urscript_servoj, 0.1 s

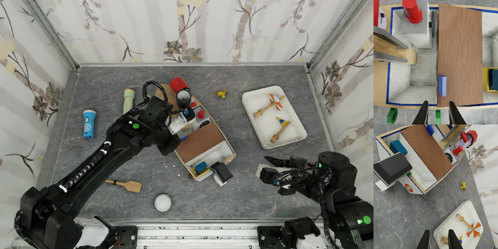R joints 11 33 46 -50 -23 -65, 194 -200 222, 61 53 -59, 77 -24 59, 22. L joints -33 89 74 -47 13 22, 299 74 163, 25 -42 -87, -86 -50 0, 27. Camera 2 36 858, 45 0 -89, 0 -100 0
servoj([0.1929, 0.5681, 0.8098, -0.8686, -0.4056, -1.1362]) # right
rq_move(200) # right
servoj([-0.5805, 1.5485, 1.2846, -0.8137, 0.2293, 0.3834]) # left
rq_move(188) # left

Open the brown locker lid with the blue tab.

servoj([-0.5912, 1.5776, 1.2656, -0.7569, 0.2216, 0.3697]) # left
rq_move(185) # left
